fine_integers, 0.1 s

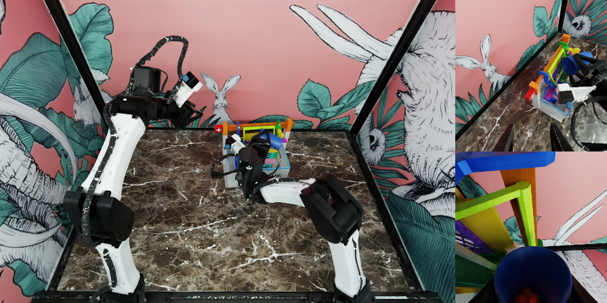R 485 -92 219, 91 -42 0, -3 -8 100, 60. L 465 139 364, 55 -64 -54, -79 -61 -9, 35. Camera -136 48 887, 64 -1 -76, 0 -100 1
48482,-9165,21909,14347,8325,9521,6008,46497,13884,36447,21970,-11517,12689,3533

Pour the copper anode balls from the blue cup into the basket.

48575,-8945,21793,14029,8730,8931,4333,46485,13871,36450,21966,-11518,12688,3570
